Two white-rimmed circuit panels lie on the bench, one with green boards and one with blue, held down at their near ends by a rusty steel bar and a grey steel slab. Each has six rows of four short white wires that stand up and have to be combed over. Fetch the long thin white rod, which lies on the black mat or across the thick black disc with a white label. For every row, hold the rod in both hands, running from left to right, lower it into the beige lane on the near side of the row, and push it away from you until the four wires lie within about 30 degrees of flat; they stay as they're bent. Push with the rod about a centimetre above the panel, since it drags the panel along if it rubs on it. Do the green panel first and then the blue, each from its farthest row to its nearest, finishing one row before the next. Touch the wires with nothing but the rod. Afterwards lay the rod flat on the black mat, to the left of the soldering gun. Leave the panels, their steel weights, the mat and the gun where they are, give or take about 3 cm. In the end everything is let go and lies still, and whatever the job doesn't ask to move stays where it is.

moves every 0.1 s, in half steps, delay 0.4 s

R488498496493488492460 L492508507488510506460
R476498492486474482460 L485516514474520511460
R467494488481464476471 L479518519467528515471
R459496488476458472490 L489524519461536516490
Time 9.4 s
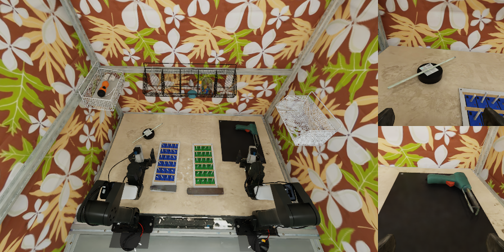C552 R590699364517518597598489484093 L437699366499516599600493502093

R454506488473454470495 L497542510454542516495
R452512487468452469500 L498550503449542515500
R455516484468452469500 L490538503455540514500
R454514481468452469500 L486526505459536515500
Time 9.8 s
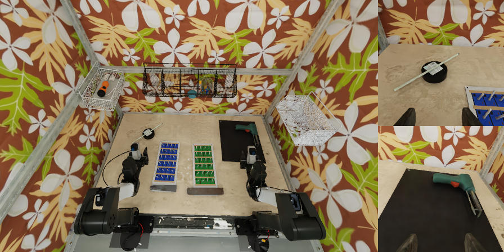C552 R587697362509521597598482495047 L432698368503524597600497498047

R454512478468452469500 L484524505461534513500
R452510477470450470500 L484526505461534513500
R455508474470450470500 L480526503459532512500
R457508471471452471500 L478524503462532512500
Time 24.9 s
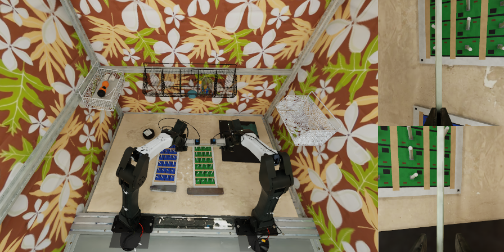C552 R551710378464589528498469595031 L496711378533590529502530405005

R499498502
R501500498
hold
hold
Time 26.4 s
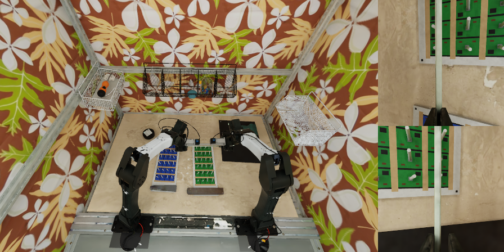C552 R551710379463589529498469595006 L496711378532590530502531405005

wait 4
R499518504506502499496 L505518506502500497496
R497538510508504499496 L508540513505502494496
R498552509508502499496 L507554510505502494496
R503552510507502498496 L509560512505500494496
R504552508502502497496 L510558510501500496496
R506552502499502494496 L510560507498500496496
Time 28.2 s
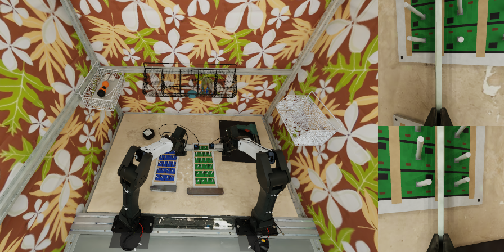C552 R549722377461588528498469595005 L495722376531590529502530405005

R505498516 L504504518498502499496
R505492534501498498496 L502496531497504500496
R506492549 L501494546
R504490555500494500496 L499494549
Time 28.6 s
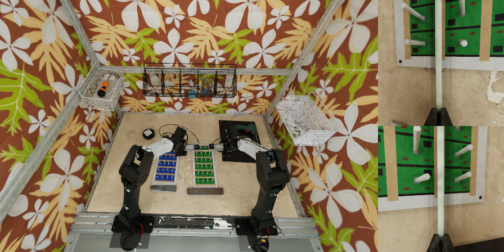C552 R550723377464589529499469595005 L496724377533590529502530405005

R501492553 L497494548
R496494549498494503496 L498496546494502501496
R497486535498496503496 L498488533495504504496
R496478519496496505496 L497480518493502502496
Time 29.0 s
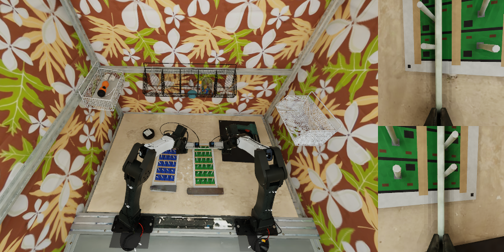C552 R551724384465589529499468595005 L497725384534589529501531405005

R493442485498496503496 L497440483496498502496
R493410462500496503496 L498406459497496500496
R491402438506498505496 L498396439506494499496
R490394426514500505496 L495386429514490498496
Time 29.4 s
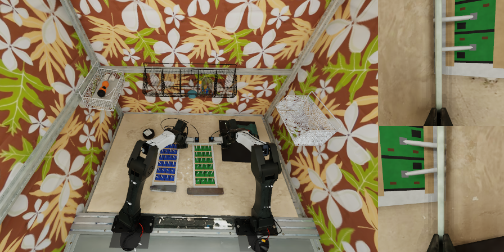C552 R552723392465589529499468595005 L497725392534589529501531405005

R489422417515502503496 L493414418514490498496
R491452421515502503496 L496444420514490495496
R492474447512502504496 L498466449511490496496
R492492464512500504496 L503484462511492496496
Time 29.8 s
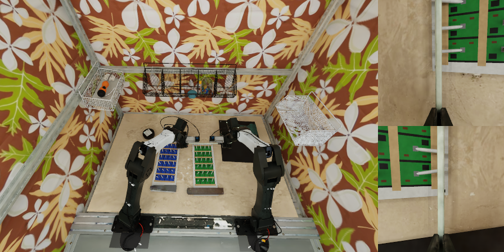C552 R552716386465589529499469595005 L498718386534590528501530405005

R492500477514500505496 L503492475512492494496
R491522481508500503496 L501518478507494498496
R492534491505500504496 L500534490503494500496
R492532507503500502496 L500532503503496502496
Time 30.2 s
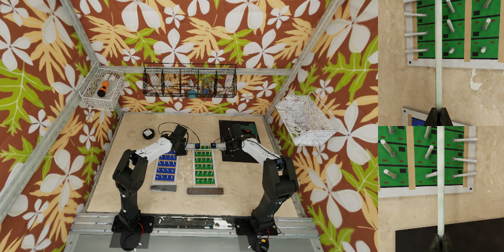C552 R551712372465589531499467594005 L497714372534589530501532405005

R492524524505498504496 L501526523504498501496
R494516538505498504496 L500516537503502500496
R498506546502496504496 L498510546500504500496
R499496552499494504496 L499502549497506500496
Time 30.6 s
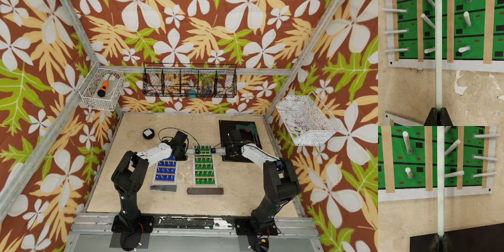C552 R551718368465589531499467594005 L497720368534589530502532405005

R496490556499494504496 L498494553
R492490551498492506496 L497494548
R491484533497494508496 L496488532494504501496
R493476517495494506496 L496480519494502501496
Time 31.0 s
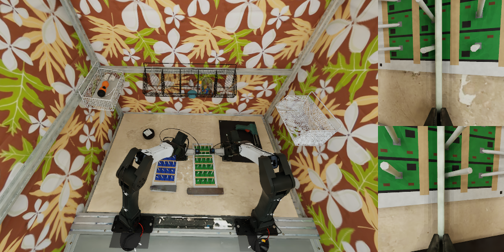C552 R551724373466589530499468595005 L497725373534590529501531405005

R491436488498496506496 L500438490497500500496
R490402470502496507496 L501400468501496498496
R489404440502498507496 L495400442503494500496
R491410421505500506496 L486404428506490502496
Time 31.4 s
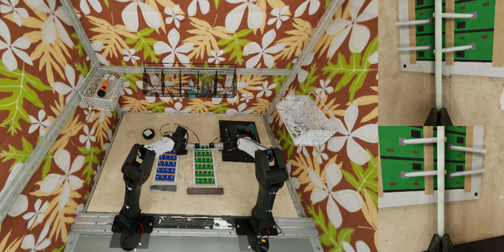C552 R551724380466589529499468595005 L497725380534590529502531405005

R491440424 L484436431505490504496
R491468424505502504496 L489464430506490499496
R492480430509502504496 L498476432508490496496
R491494434512502504496 L502488437511492496496
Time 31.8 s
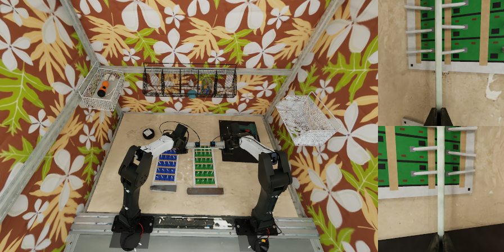C552 R552715376466589530499468595005 L498717376534589529502531405005

R490496456516500505496 L506490455515492493496
R489518484512500504496 L501516481512492497496
R490538500506498505496 L501540496506494499496
R490532510505500504496 L501536508504496501496
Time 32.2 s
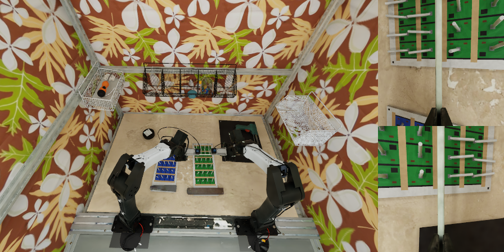C552 R551713362465589529499468595005 L497715362534589529501530405005

R493522527506498505496 L504524525504500501496
R494506542508496506496 L505510541506502499496
R493498550505494506496 L502504548503504500496
R491492553500492507496 L499500552497506500496
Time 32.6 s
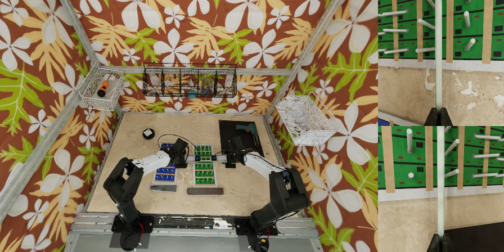C552 R551720357466589530498467594005 L497721356534589530502531405005

R489488556500492507496 L499496556
R486488552498492509496 L496494552
R488482533497492508496 L495488534496504502496
R490474517497492508496 L493480520495502504496
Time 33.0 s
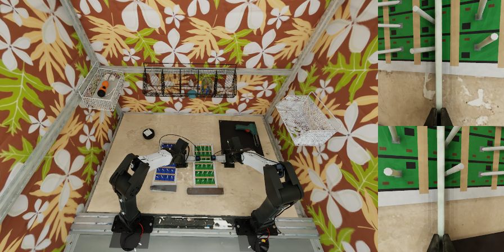C552 R552724362467589530499468595005 L498725362534590529502530405005

R490436490498494509496 L498438493499498502496
R487402471501496508496 L499402474503494500496
R489406440502498507496 L493406445504492501496
R494416421504500505496 L484414431506490502496
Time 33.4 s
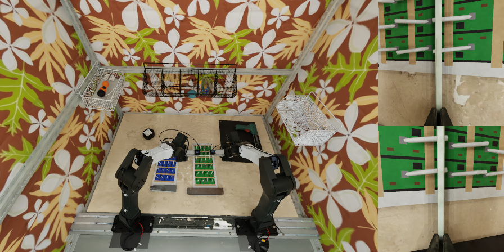C552 R552724369466590529499469595005 L497725369534590529501530405005

R495448419500502503496 L479446430502490504496
R496476418 L482472430499490502496
R497486430 L485480442500490503496
R499484437 L486478448503488502496
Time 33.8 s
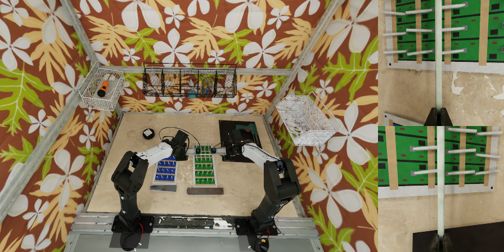C552 R552715366466589530499468595005 L498716365534589529502531405005

R500478453 L489472465507490500496
R497482463 L489478474506492502496
R496488472 L490486483504494501496
R498492476500502503496 L491490486503494502496
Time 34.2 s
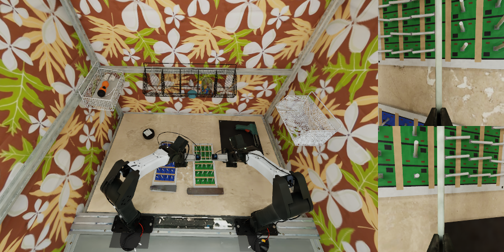C552 R551712354466589529499469595005 L497713354534590528502529404005

R495492479 L492492487503496502496
R494488481 L492490487503496502496
R493488482504498505496 L492490487
R492486484504498505496 L491490486503498502496
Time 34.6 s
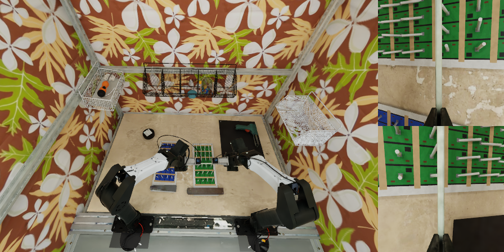C552 R552712348466590528499470595005 L498713348534590528501529404005

R491484488504498505496 L492488491
R489482494506498505496 L491486496506498502496
R490482497506498505496 L490486497506496502496
R490482497506498505496 L490484497506496502496
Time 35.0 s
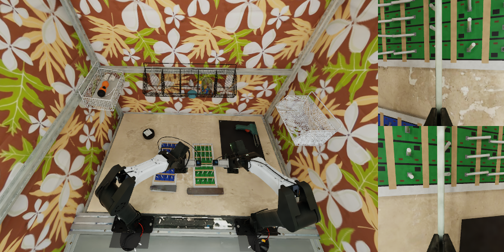C552 R552713346466590527499471596005 L498714346535590526501528404005

R491480498506498505496 L491482498506496502496
R491480498505498506496 L491482498506496502496
R493482500505498506496 L493486500
R493490500 L493492500
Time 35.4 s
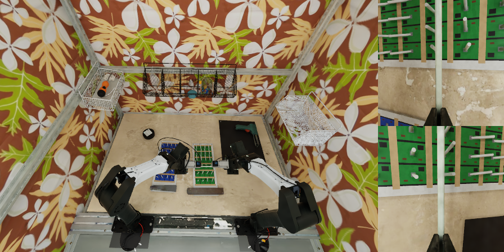C552 R552713345467590527499471596005 L498715345535590526501527404005

R494496498 L494500501
R494498498 L494502501
R494498498 L496502499
R494498498 L496502499
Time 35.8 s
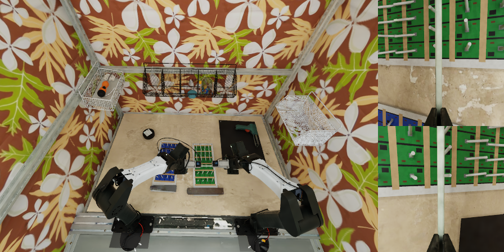C552 R551711345466589530499468595005 L497712345534589529501530405005

R496498499 L496502499
R496498499 L496504502
R497498500 L497502500
hold
R496498499
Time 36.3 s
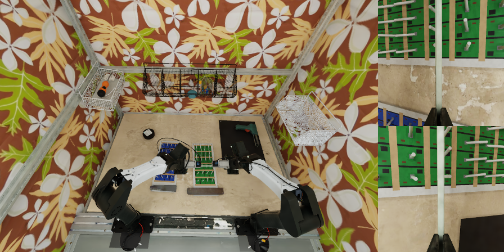C552 R551711345465589530499468595005 L497712345534589529501530405005

R496498499
R496498499
hold
R494514508503498502496 L505518506501500498496
R494528515508500503496 L512532511505500496496
R493544512508500503496 L510548510505500496496
R496554512 L512558511
R498552506500500500496 L508558506501500498496
R500548503498500499496 L503554502499500502496
R500530503 L505536504
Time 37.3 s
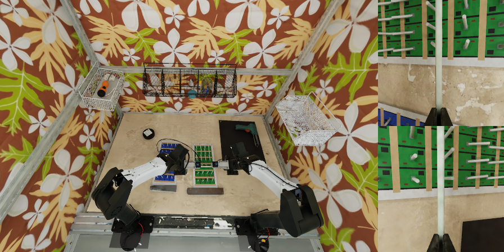C552 R551713345464588530499467594005 L497715344534589530502531405005

R502518504 L505522506
R502510504 L505514506
R501508506 L505512506
R501508506 L505512506
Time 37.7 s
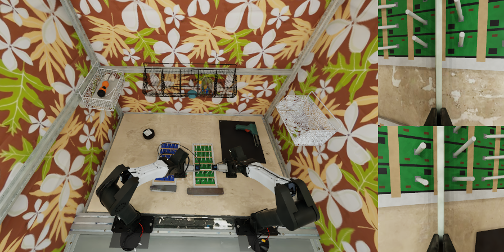C552 R551722344463588529499468595005 L497723343534590529502530405005

R502508504 L505512506
R500506503 L504510505
L504506505
R495492526504498501496 L509496524502506497496
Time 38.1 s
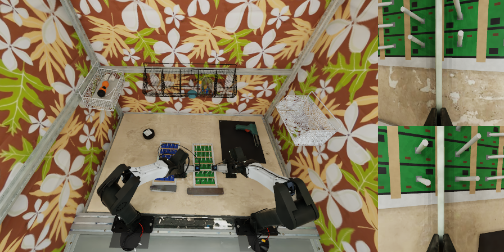C552 R551722344463588529499468595006 L497723344533590529502530405005

R492484551508496503496 L516488546505508494496
R491484566508496503496 L510490557502508497496
R491484570506496502496 L502490558501508498496
R493490560500496503496 L501494553498506499496
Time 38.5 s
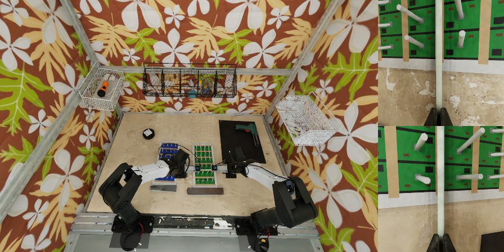C552 R551723344464589529499468595006 L497725344533590528502529404005

R495496551496496502496 L500496547496506499496
R498490533494496501496 L501490533494506501496
R498484516492498501496 L497484518493504502496
R496448485494500501496 L496446489497500500496
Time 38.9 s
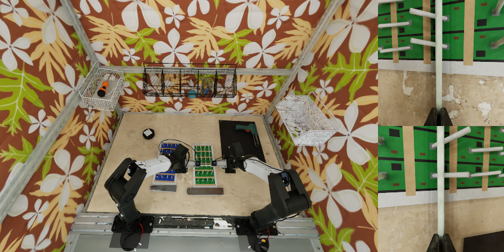C552 R551724353465589530499467595006 L497725353533590529502531405005

R496420465 L497412470500494500496
R500424436496504499496 L491414441500494500496
R504434416497506498496 L486424428503490500496
R507464416494506495496 L484454431500490500496
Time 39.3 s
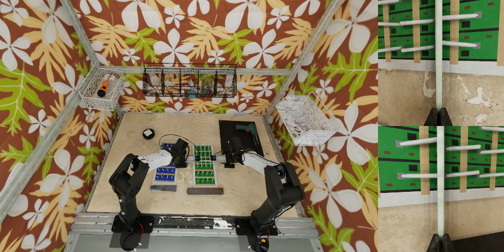C552 R551723359464589529499468595006 L497724359533590529502530405005

R508492404491508496496 L494480421500490497496
R509502407495508496496 L504484424503492492496
R503510425504506498496 L508494432507494490496
R497512453512506501496 L516500452511496488496
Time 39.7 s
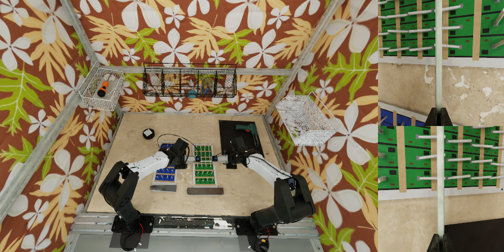C552 R551712352464588531499466594005 L497714351533589531502532405005

R497534483510504500496 L513526479509498492496
R496550502507502500496 L512548497505498494496
R498532513507502500496 L514530508505498494496
R499520529507500500496 L517520520503504492496
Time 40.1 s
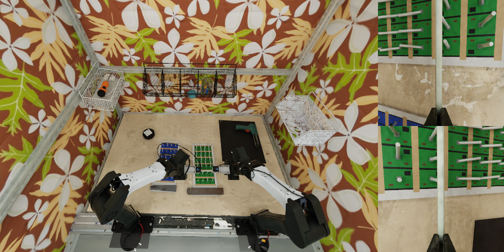C552 R551713337464588530499468595005 L497715337533590529502530405005

R498506543510496500496 L516506532503508492496
R493498560509496502496 L516498549504510491496
R489490572508494503496 L518488563503510492496
R490484577508494503496 L516482566505508494496
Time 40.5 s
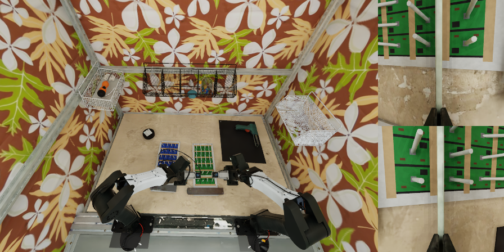C552 R551721334464588530499468595005 L497723334532590529502530405005

R492484571506494505496 L512484561504508495496
R496486542499496502496 L503484537497506498496
R499486514490498500496 L500480517493506500496
R500454483490502500496 L497444490494500501496
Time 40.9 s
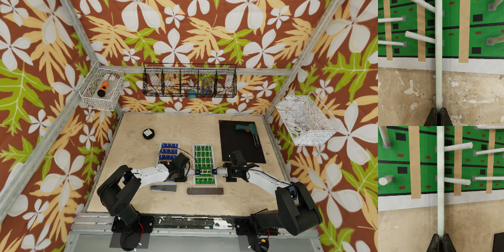C552 R551724341464589529499468595006 L497726341533590529502530405005

R501428458491504498496 L494414471499494502496
R507430430492506497496 L490416443500492500496
R511444414494508495496 L485428427503490500496
R514472416492508494496 L484458431500490500496
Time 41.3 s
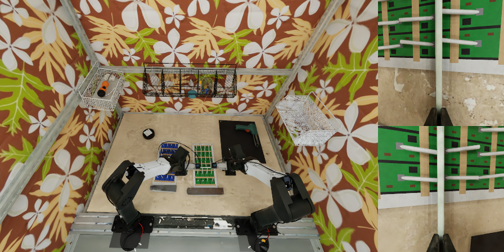C552 R551722348464589529499468595006 L497725348532590529502530405005

R515498409492510494496 L490482423497490498496
R512506409496510495496 L496488420501492496496
R513504432498510496496 L495486442502490494496
R506508462506506499496 L507492463507492490496
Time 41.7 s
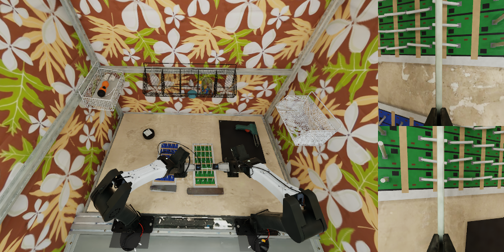C552 R550712340463588531498467594005 L496714340532590530502531405005

R498514489512506501496 L521500481511496486496
R497538498510504500496 L519528487507498488496
R497546508510502500496 L517542500506500489496
R498540526507500500496 L517536517504506491496
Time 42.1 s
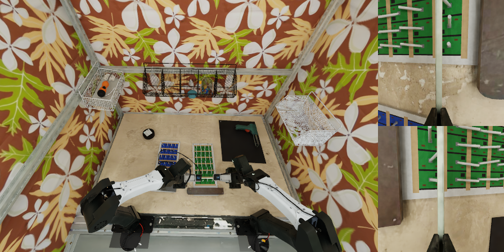C552 R550712327463588530499468595005 L497714327532590529502530405005

R498532533507496500496 L516530522502510491496
R493506557510496503496 L521502545504512491496
R489486572512494504496 L526482559506512489496
R491482576510494503496 L524476565506510489496
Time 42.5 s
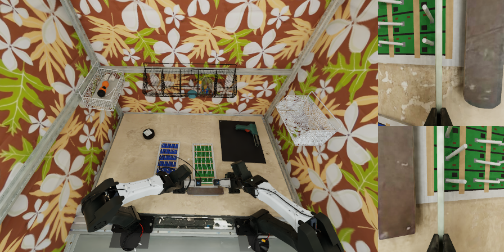C552 R550721324463588529499469595005 L496724324532590529502529404005

R493480577509494502496 L522474568504510491496
R499480549500496500496 L511474545501510496496
R505478524492498497496 L501472523493510500496
R505438514494500498496 L497428515494512501496
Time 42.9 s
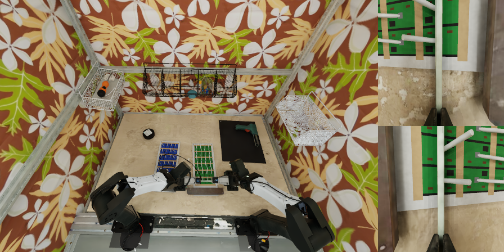C552 R550724329463589528499469595006 L496727330532591528502529404005

R507402515494502498496 L492390514496514499496
R491406533498506496496 L479386525500516497496
R474422545501508496496 L467398531504518495496
R468456543498512493496 L465426527502520494496
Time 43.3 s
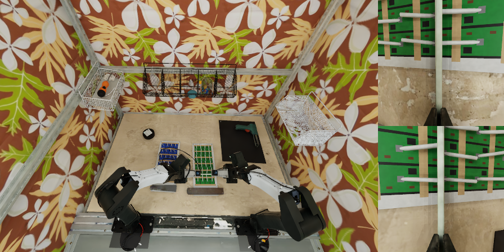C552 R551721338464589528499469595006 L497724338532591528501529404005

R460482545496514492496 L462458524496520495496
R456490550499514494496 L461476529498520493496
R450492558502514494496 L461486533499522494496
R466494550505514494496 L478490526500520493496
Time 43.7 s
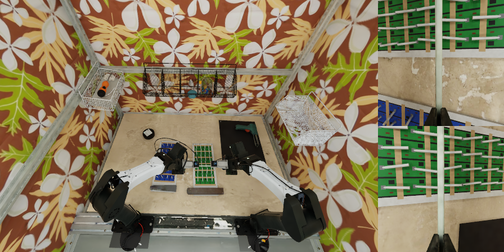C552 R547708345462587531500467594006 L493710346532590530501531405005

R462492552505512494496 L474488528502520494496
R455490554506512495496 L462484532502518494496
R444490563506512495496 L453482537502518494496
R440494558503512492496 L449484539502518494496
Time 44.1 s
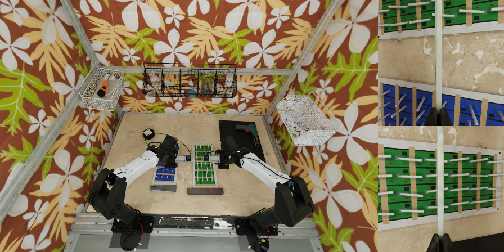C552 R537707351462588529501469595006 L483709352532591528500529404005

R444500553500510490496 L449484539502518494496
R450502545497510490496 L450486538502518494496
R451504543497510490496 L450486538502518494496
R449506542496510489496 L448486536502518494496
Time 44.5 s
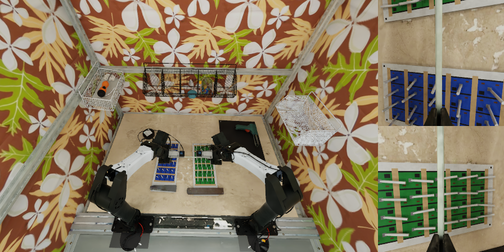C552 R528707358463588529502469595006 L474710359532591527499529404005

R452506542497510488496 L450484538502518494496
R473506527498510489496 L472482521502518494496
R483506520500508490496 L481486516502514494496
R487506518500506490496 L485488514502510494496
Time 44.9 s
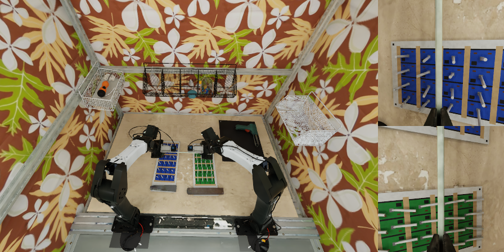C552 R515708366463588529502470595005 L461711368533591527498529404005

R481504526502504491496 L483488520504508495496
R481504526503504492496 L481488519502508497496
R487502518503504492496 L487488515502508497496
R489500514503504492496 L492488511502506497496
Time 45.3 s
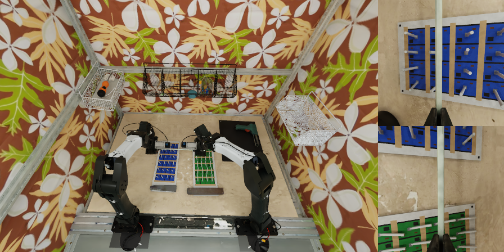C552 R509708370463589529503471595005 L455711373533591526497528404005

R491500513503504492496 L491490508501506496496
R491500513503502492496 L491490508501504496496
R489500514503502492496 L490490510
R488498513503502492496 L490490510
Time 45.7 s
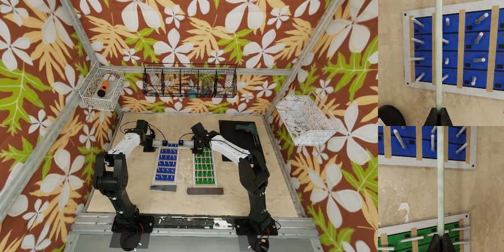C552 R505709373463588529503470595005 L451711376533591527497529404005

R493498510503502492496 L494488508
R498496506503502492496 L500488503
R500496503503502492496 L503488500
R500496503503502492496 L503488500
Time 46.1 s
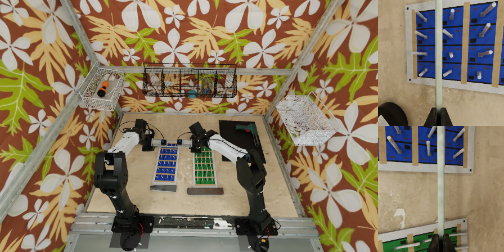C552 R503709375463588529503470595005 L449712378532591527497529404005

R500496503503502492496 L503488500
R500496503503502492496 L503488500
R503500502502502494496 L504490498
R504504501 L505494496
R504508501 L506496495
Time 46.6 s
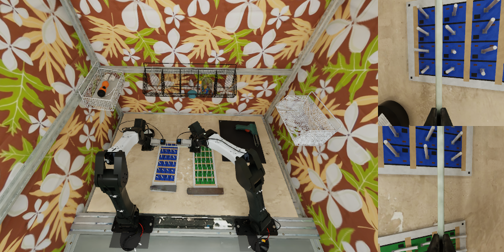C552 R502709376463588529503470595005 L448712378533591527497529404005

R506508502 L508496496
R506508502 L508496496
R506508502 L508496496
R506508502 L505496496
